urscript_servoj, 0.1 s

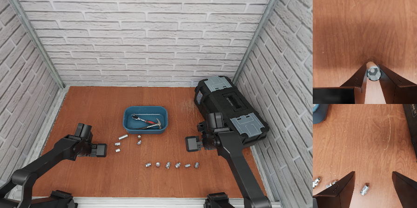R joints 7 62 55 -57 0 0, 251 -274 154, 43 5 -90, 12 -99 0, 47. L joints -13 74 37 -32 -4 -11, 258 259 37, 36 0 -93, -1 -100 0, 12. Camera -115 -58 883, 63 -1 -78, 0 -100 1
servoj([0.1218, 1.0902, 0.9611, -0.9915, -0.0032, -0.0023]) # right
rq_move(114) # right
servoj([-0.2210, 1.2900, 0.6407, -0.5617, -0.0759, -0.1989]) # left
rq_move(221) # left

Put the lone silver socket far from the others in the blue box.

rq_move(108) # right
servoj([-0.2281, 1.2828, 0.6648, -0.5961, -0.0760, -0.2055]) # left
rq_move(255) # left
